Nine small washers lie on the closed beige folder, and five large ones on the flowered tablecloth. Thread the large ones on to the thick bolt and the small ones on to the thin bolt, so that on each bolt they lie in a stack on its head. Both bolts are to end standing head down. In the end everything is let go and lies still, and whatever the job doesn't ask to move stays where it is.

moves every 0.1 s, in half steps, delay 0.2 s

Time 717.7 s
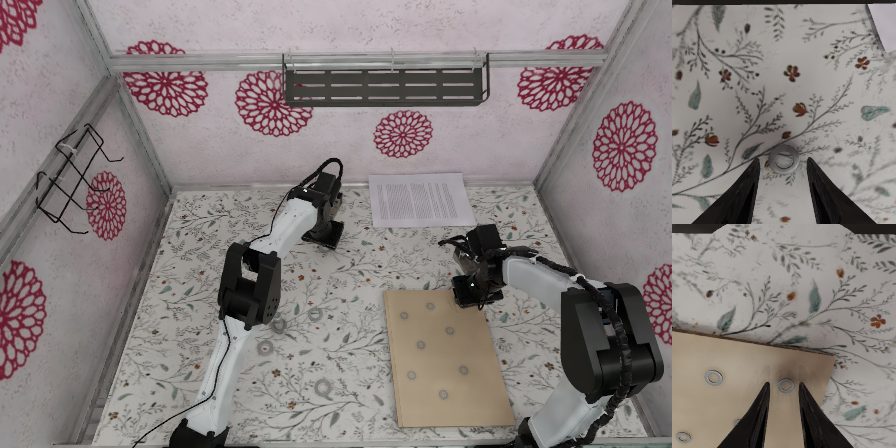C551 R583715366494598520599502516031 L499718410513595530594498467049

hold
hold
hold
hold
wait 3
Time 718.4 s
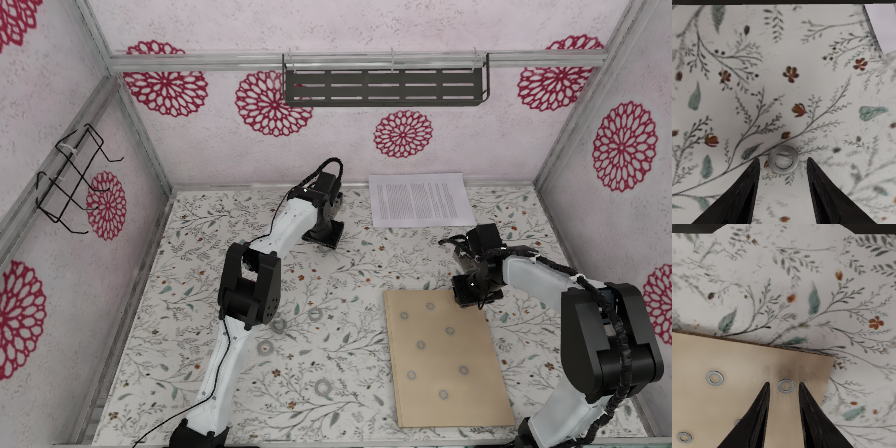C551 R583714367494598521599502516031 L499718410513594530594497467049

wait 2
R500504503503500500500 L500508503
R499510508507500502500 L501514507503500500500
R503518495503500500500 L497526497498500501500
R505530478494500499500 L493534485494500502500
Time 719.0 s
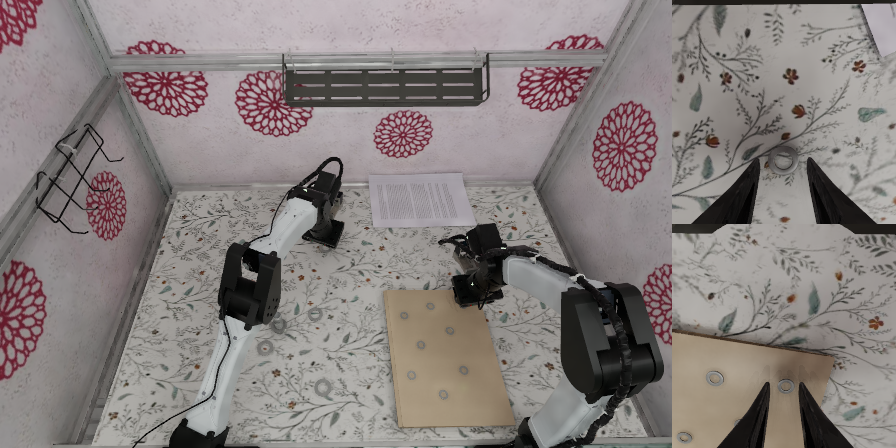C551 R583714367494597522599502516031 L499718411513594531594497467049

R506536464489500499500 L488540476488500505500
R506534464489500499500 L488538473488500505500
R506530469492500499500 L491530479493500504500
R504528473493500501500 L491532479493500504500
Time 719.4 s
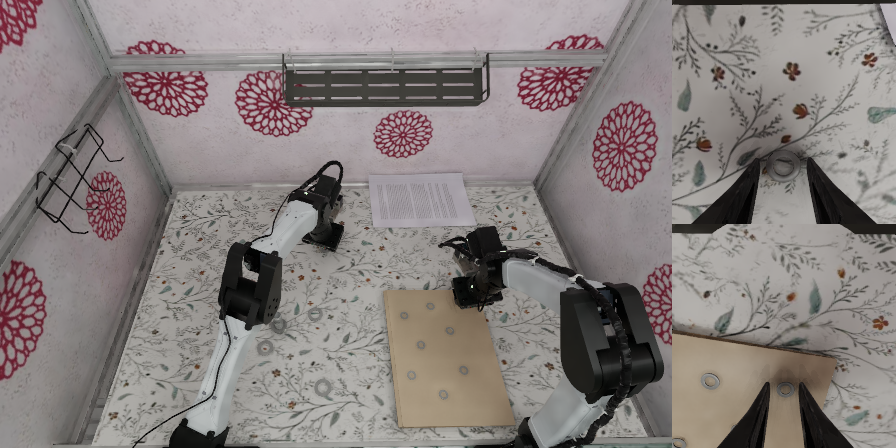C551 R583716366494598521599502516031 L499721410513595529594497467049

R503518485497500500488 L493524485494500502488
R502514490497500500488 L495520488494500502488
R502512490497502500487 L494518487494500502485
R502512490497500500492 L494516487494500502491
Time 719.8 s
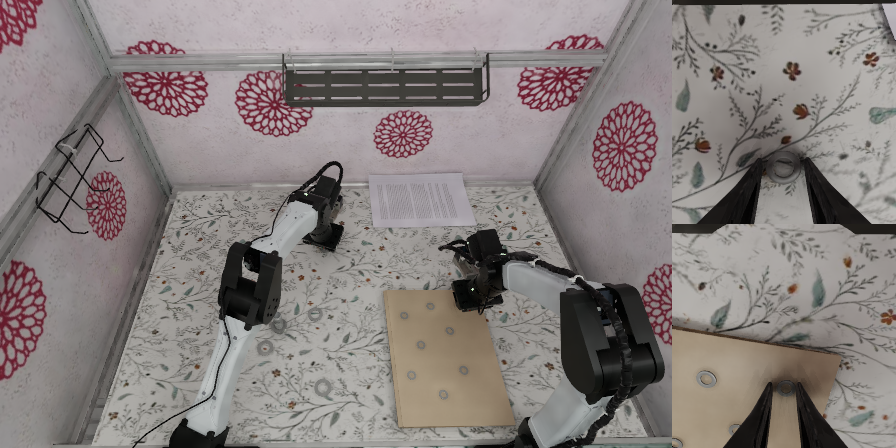C551 R583717365494598521599503516020 L499721410513594530594497467038

R504490502497502500494 L499492496498500501494
R503466513499502498494 L503468503502500499494
R531440519499512498494 L495424491506500498494
R559426519500520497504 L489386478510500497504
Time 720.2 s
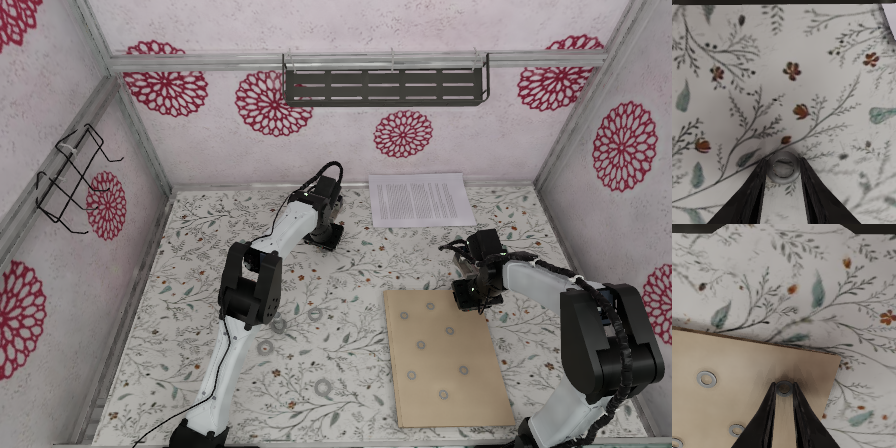C551 R583715366494598521599503516018 L499720410513594530594498467036

R611436500500536497500 L470368432507500496500
R642446484502546496500 L457342401512500495500
R657454474501550494500 L448344377513500494500
R659456476502550493500 L445362377518500493500
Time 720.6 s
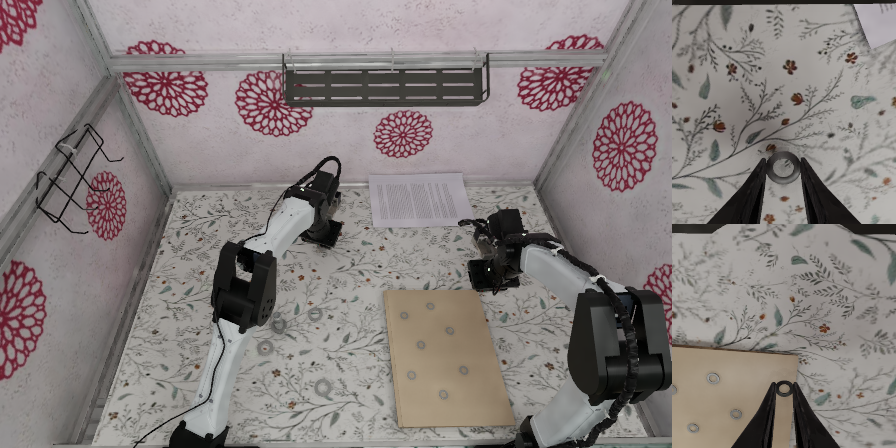C551 R597703371497596527600503500018 L496709401513595529594498467036

R657458480504550492500 L441406368516500494500
R658458479504550492500 L437440360513500494500
R653470475501548494500 L434468357512500495500
R647486475496546495500 L436480359513500494500
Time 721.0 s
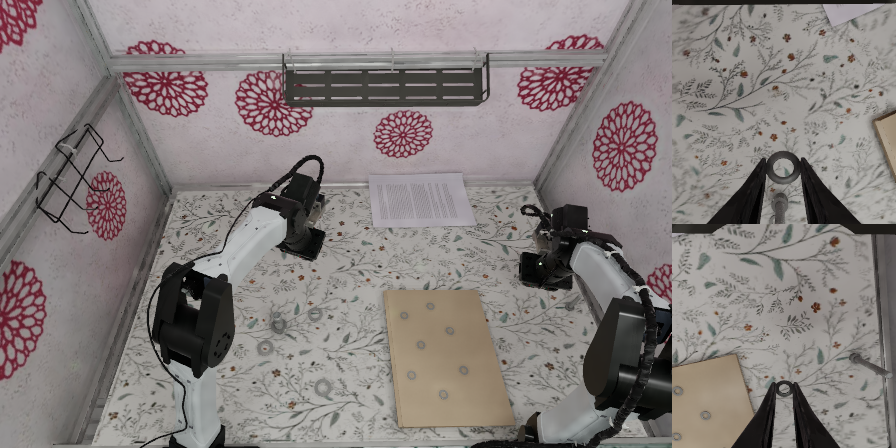C551 R624696368508595529596501471018 L486692378515593534594497467036

R613526477486534501500 L441500375513500497500
R582564480476526509500 L446516387512498495500
R543576480476516512500 L461542431500498500500
R523566484479510509500 L472560463489498506500
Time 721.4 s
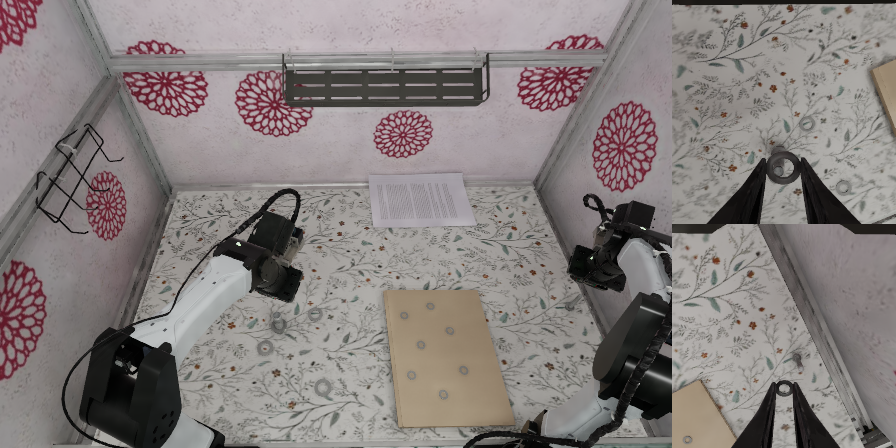C551 R646694366515595526587500451018 L477692355516592536594497466036

R508538488487506506500 L485558491485498507500
R506522492491504502500 L488558495485498507500
R505516493494504502500 L486540493489498506500
R504518492494504502500 L486522493
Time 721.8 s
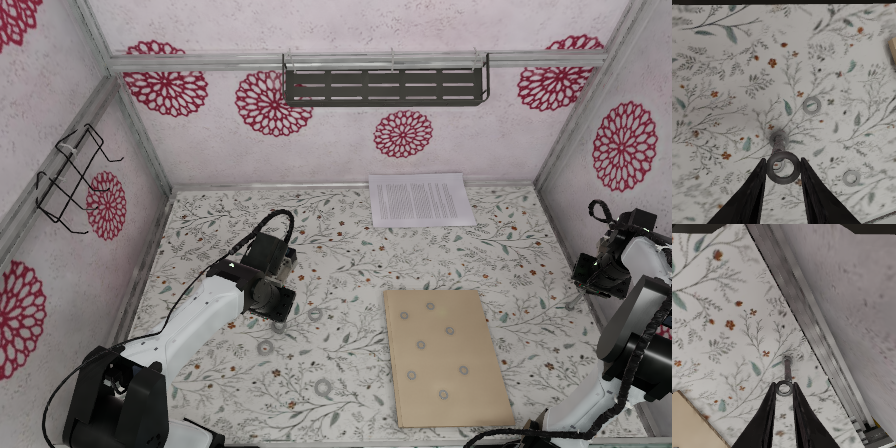C551 R648700365512597520586500449018 L475700351513594530594497467036

R502518493493504501500 L488512495
R502518493493504501500 L488510495
R501516494494504502500 L488510495
R499512496494502502500 L488510495
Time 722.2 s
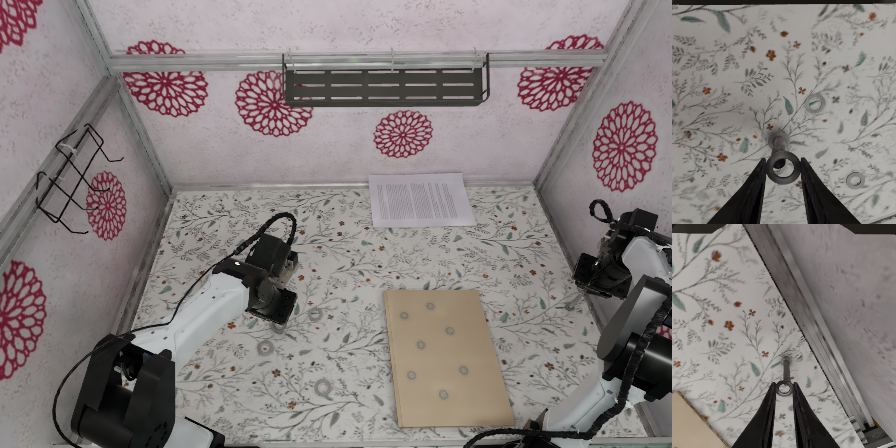C551 R649701364513597519586499448018 L475702351513595528594497467036

R500506497 L489510493
L492506494
L495502497
hold
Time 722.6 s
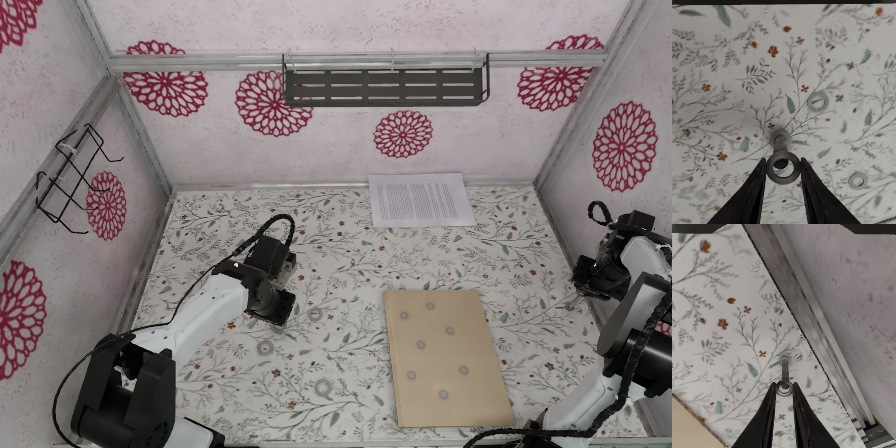C551 R649702364512598517585499447018 L473703350512595527595497468036

hold
L500496500
L500496500
L500496500
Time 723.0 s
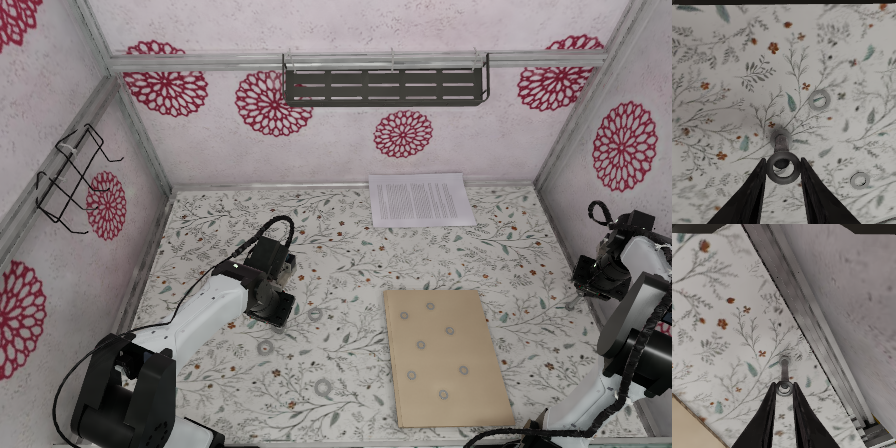C551 R649702364512598517585498447018 L473703350512596527595497468036

L500496500
L500496500
L500496500
hold
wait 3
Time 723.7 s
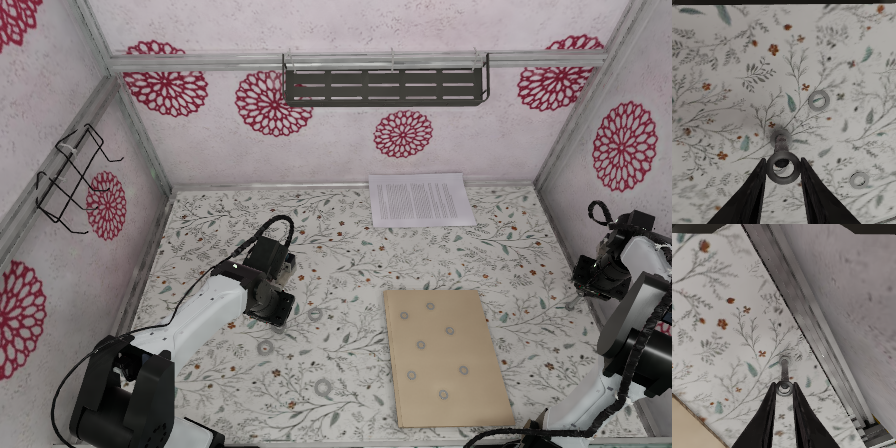C551 R649702364512598516585498447018 L473703350512595528595497468036

R499500496 L499502506
R496502493497500500500 L499502511500500503500
R498502494 L499502508501500502500
R499502496 L499502508
L499502508
L499502506
L499502506
L499502506
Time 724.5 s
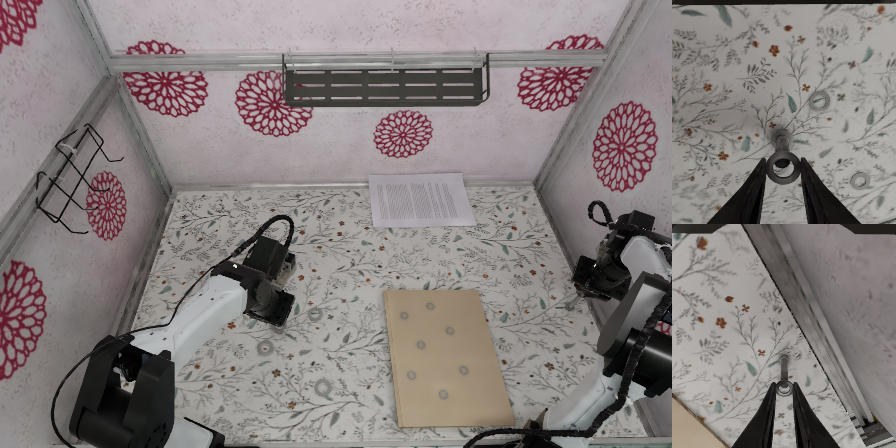C551 R649702363512598515585498447018 L473703350512595529595498468036

L499502506
L501502504
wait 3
L503498503
L503496503
